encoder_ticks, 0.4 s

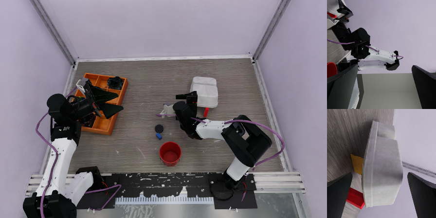R joints 41 95 40 23 41 -70, 375 -154 103, 91 -6 -41, 42 1 91, 90. L joints 5 52 40 13 65 -89, 243 160 334, 51 -86 0, -2 -1 100, 90. Camera -141 -35 952, 49 3 -87, -1 -100 -4
2518,3125,2505,2309,2513,1250,90,2106,2641,2508,2196,2790,1036,90

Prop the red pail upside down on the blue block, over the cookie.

2598,3081,2581,2131,2536,1386,90,2106,2641,2508,2196,2790,1036,90
